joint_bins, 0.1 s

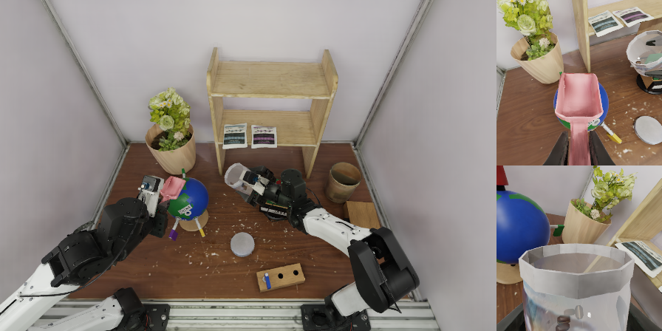R joints 27 86 47 27 -28 -31, 365 -30 211, 55 80 -23, 80 -44 41, 77. L joints -47 45 61 -50 -30 -10, 224 191 303, 85 -19 -49, -28 -95 -13, 22. Camera -125 -42 883, 64 0 -77, 0 -100 0

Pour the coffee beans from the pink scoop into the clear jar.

129 130 132 128 136 129 173 136 128 123 136 128 129 42
